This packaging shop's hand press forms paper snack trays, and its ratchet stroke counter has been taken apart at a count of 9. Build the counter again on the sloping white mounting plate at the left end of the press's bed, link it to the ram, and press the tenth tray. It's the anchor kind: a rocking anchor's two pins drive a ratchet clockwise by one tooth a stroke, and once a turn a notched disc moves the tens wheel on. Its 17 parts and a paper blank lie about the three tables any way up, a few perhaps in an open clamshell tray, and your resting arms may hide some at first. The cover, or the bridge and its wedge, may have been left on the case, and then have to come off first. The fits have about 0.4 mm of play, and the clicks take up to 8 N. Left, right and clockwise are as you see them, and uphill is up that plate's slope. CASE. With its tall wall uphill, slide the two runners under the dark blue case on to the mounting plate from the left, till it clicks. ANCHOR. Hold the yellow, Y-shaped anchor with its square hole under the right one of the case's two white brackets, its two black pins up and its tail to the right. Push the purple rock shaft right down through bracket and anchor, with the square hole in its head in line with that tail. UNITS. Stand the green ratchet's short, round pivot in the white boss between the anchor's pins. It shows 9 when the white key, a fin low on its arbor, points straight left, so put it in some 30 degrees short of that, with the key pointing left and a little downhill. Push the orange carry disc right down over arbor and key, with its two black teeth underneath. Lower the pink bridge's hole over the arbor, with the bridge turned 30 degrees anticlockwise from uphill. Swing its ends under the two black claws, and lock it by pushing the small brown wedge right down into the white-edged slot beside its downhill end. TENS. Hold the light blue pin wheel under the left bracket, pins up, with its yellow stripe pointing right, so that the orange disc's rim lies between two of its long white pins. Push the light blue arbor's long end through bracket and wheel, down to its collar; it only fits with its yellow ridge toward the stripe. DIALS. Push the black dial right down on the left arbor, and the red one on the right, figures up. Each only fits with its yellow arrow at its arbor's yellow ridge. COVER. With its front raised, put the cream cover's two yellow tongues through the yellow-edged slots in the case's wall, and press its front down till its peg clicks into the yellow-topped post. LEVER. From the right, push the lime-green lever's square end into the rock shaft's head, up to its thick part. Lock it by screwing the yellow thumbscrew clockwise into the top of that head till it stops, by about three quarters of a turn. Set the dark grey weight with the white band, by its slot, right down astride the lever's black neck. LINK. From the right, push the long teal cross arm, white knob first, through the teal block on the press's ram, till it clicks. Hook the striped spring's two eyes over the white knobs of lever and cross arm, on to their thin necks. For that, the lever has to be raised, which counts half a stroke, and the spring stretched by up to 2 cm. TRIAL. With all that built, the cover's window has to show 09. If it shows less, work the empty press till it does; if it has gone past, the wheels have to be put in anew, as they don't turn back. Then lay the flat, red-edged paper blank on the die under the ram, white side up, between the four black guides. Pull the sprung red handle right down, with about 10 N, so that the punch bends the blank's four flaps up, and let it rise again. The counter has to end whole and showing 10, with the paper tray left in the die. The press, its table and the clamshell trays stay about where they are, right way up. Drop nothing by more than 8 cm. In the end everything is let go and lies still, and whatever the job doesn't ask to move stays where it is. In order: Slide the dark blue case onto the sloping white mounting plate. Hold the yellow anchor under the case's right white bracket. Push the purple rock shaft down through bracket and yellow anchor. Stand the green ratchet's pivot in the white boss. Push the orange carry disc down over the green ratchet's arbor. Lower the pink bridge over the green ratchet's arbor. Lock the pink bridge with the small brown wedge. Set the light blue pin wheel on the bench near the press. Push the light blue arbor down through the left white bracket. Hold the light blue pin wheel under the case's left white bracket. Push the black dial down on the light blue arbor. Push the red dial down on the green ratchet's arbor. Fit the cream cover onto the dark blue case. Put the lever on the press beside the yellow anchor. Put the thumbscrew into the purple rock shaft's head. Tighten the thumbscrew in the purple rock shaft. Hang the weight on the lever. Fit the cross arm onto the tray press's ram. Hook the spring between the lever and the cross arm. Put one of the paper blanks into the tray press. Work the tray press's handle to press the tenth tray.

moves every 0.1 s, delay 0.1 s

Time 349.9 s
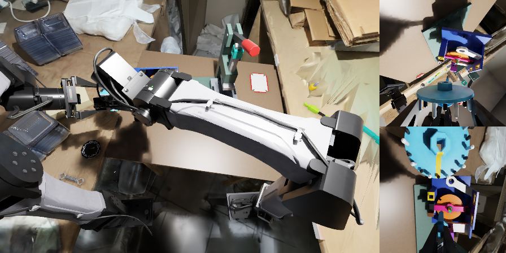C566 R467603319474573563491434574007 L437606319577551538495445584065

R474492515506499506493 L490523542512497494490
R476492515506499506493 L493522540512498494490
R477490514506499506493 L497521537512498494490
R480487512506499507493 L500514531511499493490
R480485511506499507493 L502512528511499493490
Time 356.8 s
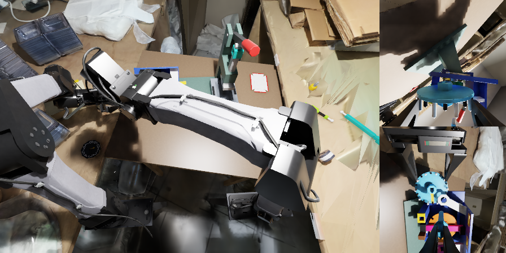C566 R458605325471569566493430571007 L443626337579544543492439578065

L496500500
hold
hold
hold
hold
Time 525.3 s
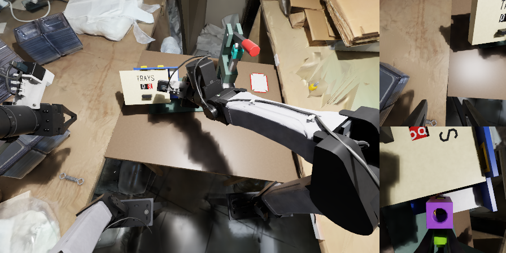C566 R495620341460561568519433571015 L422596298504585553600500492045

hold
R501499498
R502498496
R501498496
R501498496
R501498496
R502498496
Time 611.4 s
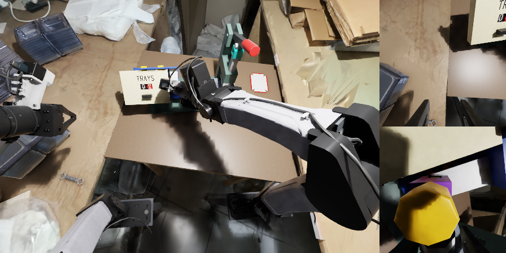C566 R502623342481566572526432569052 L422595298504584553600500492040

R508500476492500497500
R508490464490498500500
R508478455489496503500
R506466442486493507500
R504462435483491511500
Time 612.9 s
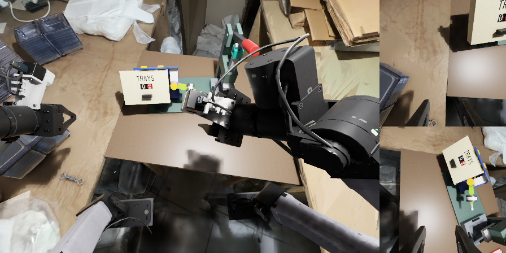C566 R509586291441571539523468592039 L422595298504584553600500492040

R514494452487495505500
R516493450488495506500
R517490445488494507500
R514493454489495506500
R515492454489497506500
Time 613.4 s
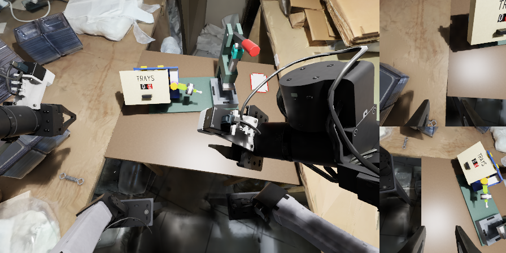C566 R514580277434568530521478595039 L422595298504584553600500492040

R517493453488498506500
R515496460489499505500
R516497473489504503500
R516497484489509502500
R514498500488515501500
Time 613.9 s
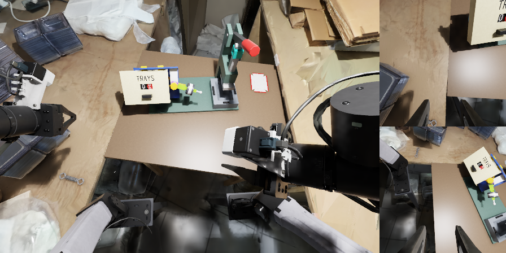C566 R519575267429565527523485596039 L422595298504584553600500492040

R513501512487520499500
R513504521485523498500
R513507526484525497500
R516508527484526497500
R518507525485525497500
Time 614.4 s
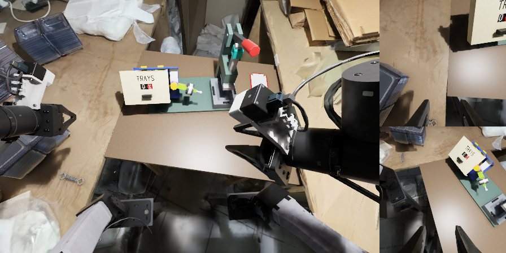C566 R521573276436568536546497589039 L422595298504584553600500492040

R520506524486526498500
R521506523486526498500
R522508522486526498500
R524508522487526498500
R525508521487526498500
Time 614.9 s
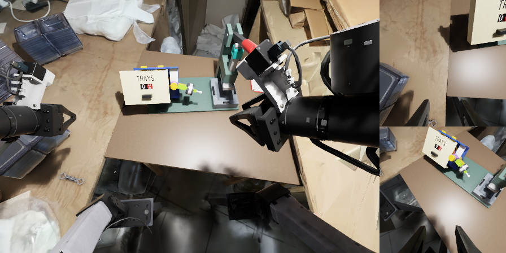C566 R526573289449574544572507570039 L422595298504584553600500492040

R526508520487526499500
R528507519488527499500
R529509518487527499500
R530508516488527499500
R531508516488527500500
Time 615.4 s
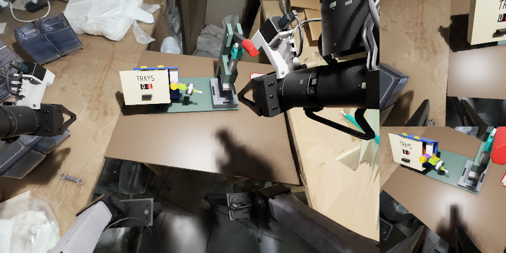C566 R534574302464580548589515542039 L422595298504584553600500492040

R533510515488527500500
R534510515488527500500
R535510513489527500500
R535511512489527499500
R536511510489528499500
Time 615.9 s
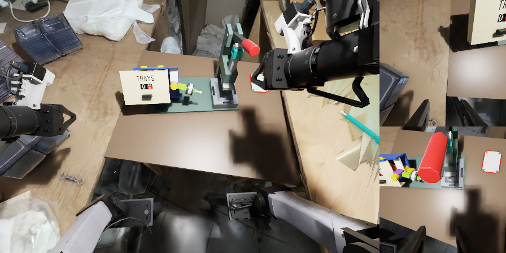C566 R545576314479585549598519509039 L422595298504584553600500492040

R537511509489528500500
R539512508489528500500
R540513506489528500500
R540513504489528500500
R541514503490528500500
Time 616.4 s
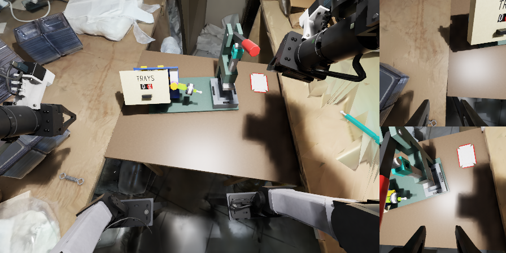C566 R558579323493588546595520475039 L422595298504584553600500492040

R542514501490528499500
R543514500490528499500
R544514499490528499500
R544515497490529499500
R545516494490529499500
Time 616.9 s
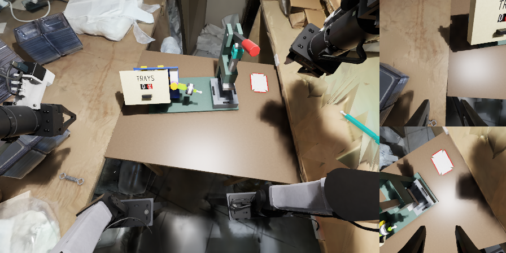C566 R573583331507591541581518444039 L422595298504584553600500492040

R545516492490529500500
R546516490490529499500
R546517488490528499500
R545518486489528499500
R545518484489528499500
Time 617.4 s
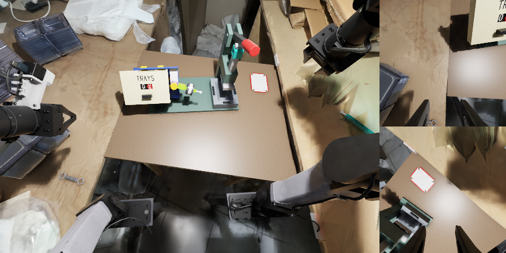C566 R590587335519593532557516419039 L422595298504584553600500492040

R545518482490529499500
R545519479490529499500
R531514479491521499500
R531514478491520499500
R533515477490522499500
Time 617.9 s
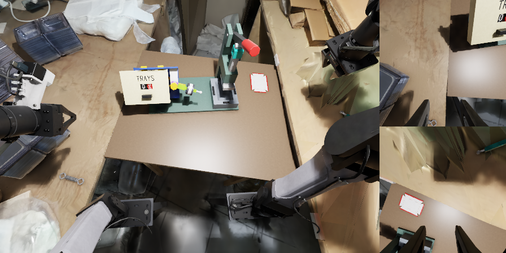C566 R607593335528594521529513405039 L422595298504584553600500492040

R527513478491518499500
R531516474490520499500
R532518472489521499500
R526515475490518500500
R529517472489520500500
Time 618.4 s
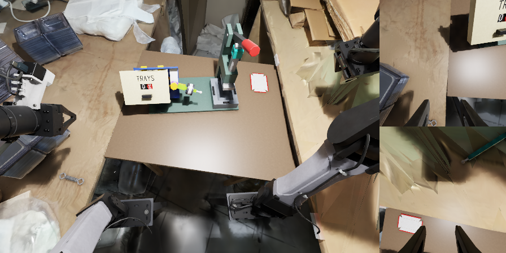C566 R620597333533593513507511401039 L422595298504584553600500492040

R530518469489521500500
R523514471490517500500
R525516468489518500500
R527517467489520500500
R531519466489522499500
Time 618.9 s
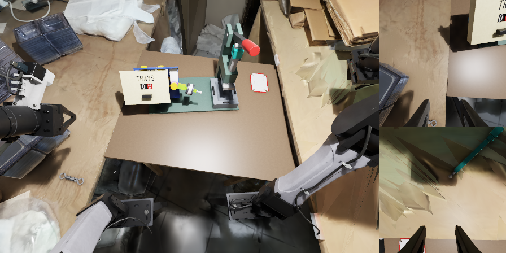C566 R631601330536593504486509401039 L422595298504584553600500492040

R533521462488523499500
R529521460488522500500
R527519461488521500500
R524517461489520500500
R521517461488519500500
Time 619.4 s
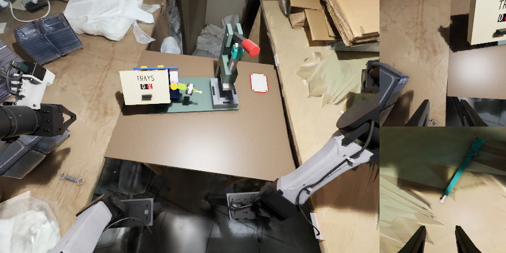C566 R646608324538592492461508408039 L422595298504584553600500492040

R511514465489514501500
R508512467489512501500
R506511469489510502500
R506512470489510502500
R505512471489509503500
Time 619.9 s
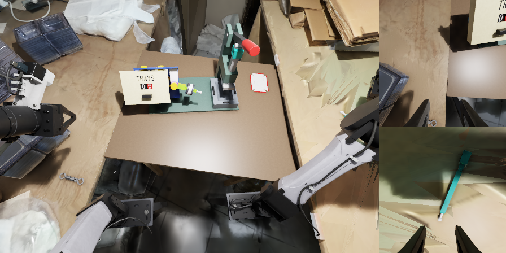C566 R653611319539591485448508415039 L422595298504584553600500492040

R502511472489508503500
R501508473489507503500
R500508473489506503500
R500508473489506504500
R500509472489507504500
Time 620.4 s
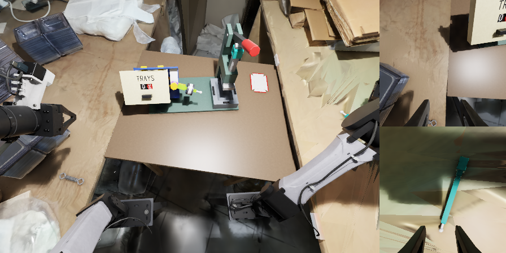C566 R657613316539590481442509419039 L422595298504584553600500492040

R500509472489507504500
R496508473489505504500
R494507475489503505500
R492506477489502505500
R492506478489502505500
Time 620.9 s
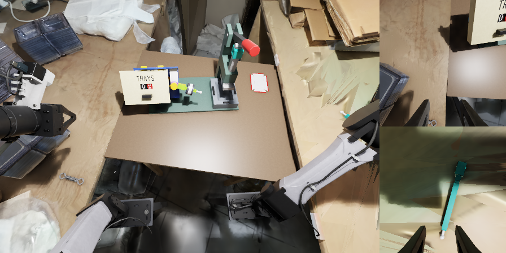C566 R659614315539590480438509422039 L422595298504584553600500492040

R492506478489502505500
R492506477489502505500
R492506480490502505500
R493506483492502505500
R493506489494501504500
R495504494497500503500
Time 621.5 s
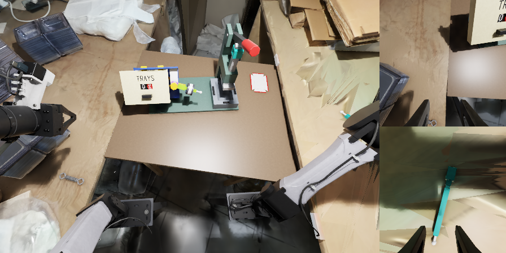C566 R658615310536589472437502423039 L422595298504584553600500492040

R496501497
R497501499
hold
R500498501
R500497501
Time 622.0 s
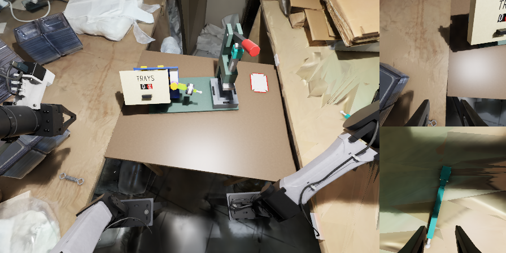C566 R657617309534589470437498423039 L422595298504584553600500492040

R500497501
R500498501
R500498501
R500498501
R500497502
R500497502
R500497502
R500497501
R501497501
R500497501
R506500497501503498500
R511504492500506498500
R515506487500509497500
R518509485499511497500
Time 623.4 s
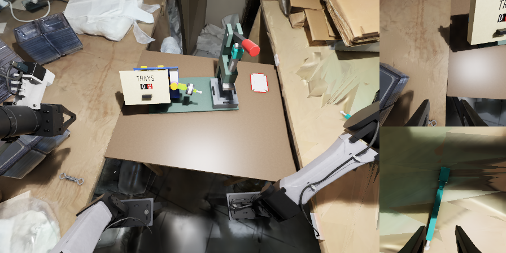C566 R658617307534589469435498424039 L422595298504584553600500492040

R519511487498511496500
R518514489498510496500
R515517489496509498500
R514518489496509498500
R512516492496507499500
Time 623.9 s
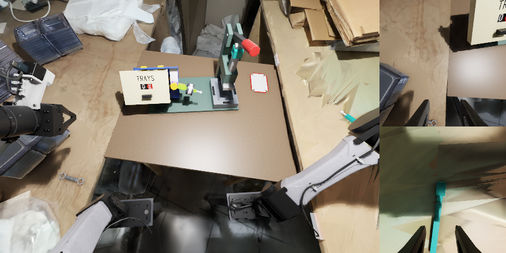C566 R663618303533588467427501431039 L422595298504584553600500492040

R510515492496506499500
R510512493496505498500
R508512493496505499500
R509513493496505499500
R509514492496505499500
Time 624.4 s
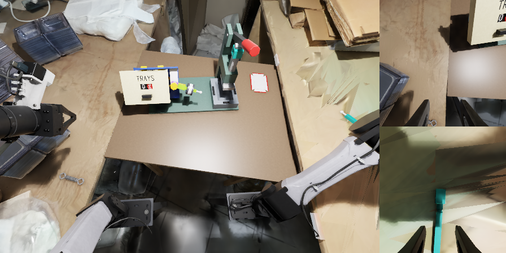C566 R665619301532588465424502435039 L422595298504584553600500492040

R509514493496505499500
R509513493496504499500
R508514496497503500500
R507514497497502500500
R507513499497502500500
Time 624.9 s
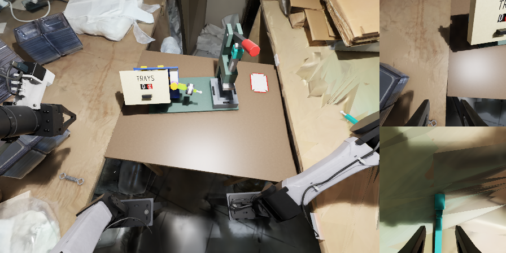C566 R667620299532587463422502437039 L422595298504584553600500492040

R506512499497502500500
R506512499497502500500
R505512498497502500500
R505511498497502500500
R504510498497502500500
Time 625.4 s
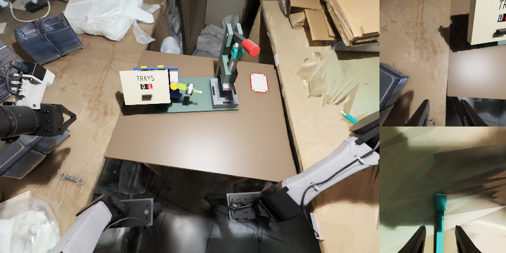C566 R667622299532587463422502438039 L422595298504584553600500492040

R503506498
R500501498
R499497498
R499497499
R499498499
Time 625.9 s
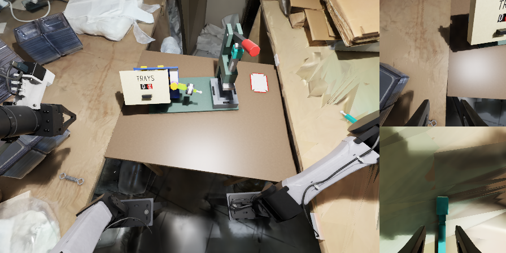C566 R669624299531586460421501439039 L422595298504584553600500492040

R499498500
hold
hold
hold
hold
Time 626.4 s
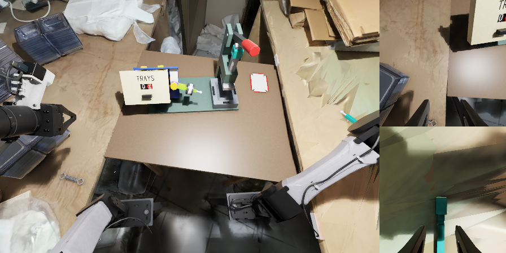C566 R668624298531586460421500439039 L422595298504584553600500492040

R502502502503499501500
R503505504506498502500
R505509502508498504500
R507512501511498505500
R508514500511498505500
R509513500511498504500
R510510502510498502500
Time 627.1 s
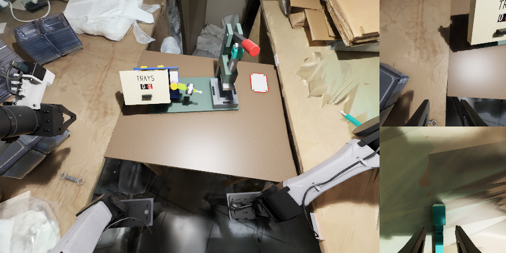C566 R670627295525589463419499441039 L422595298504584553600500492040

R509508503509498500500
R508509504507497499500
R506509504505497499500
R506501506506497498500
R506498507506497497500
